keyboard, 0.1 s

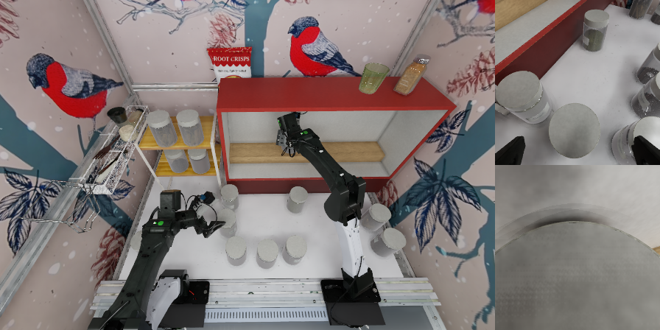R 202 636 694, 20 63 75, 97 -2 -25, 80. L -115 690 349, 74 51 43, 51 -1 -86, 92. Camera 883, 0 76 65, 100 0 0

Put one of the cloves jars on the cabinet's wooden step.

R> x6
